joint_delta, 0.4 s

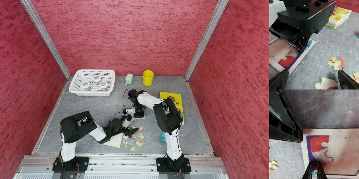R joints 33 118 85 -59 0 -60, 313 -102 17, -4 -2 -100, 100 5 -4, 8. L joints -55 115 32 59 3 -2, 248 -63 19, 49 -77 -41, -83 -55 5, 93. Camera -118 -66 866, 63 0 -78, 1 -100 1

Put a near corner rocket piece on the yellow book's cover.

R501490528466503502493 L501507500489509497501
